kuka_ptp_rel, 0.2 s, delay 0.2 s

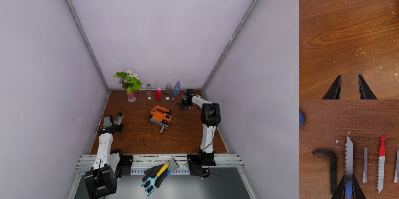R joints 4 128 95 -38 1 2, 502 -291 31, 34 -1 -94, 1 -100 1, 11. L joints 14 53 33 -39 16 24, 239 317 112, 55 -15 -82, -26 -97 0, 29. Camera -116 87 895, 63 -1 -78, -1 -100 1

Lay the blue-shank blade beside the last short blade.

R: PTP_REL {A1 0.02, A2 -0.02, A3 0.03, A4 -0.07, A5 0.01, A6 0.02}
R: GRIP(0.0)
L: GRIP(30.1)
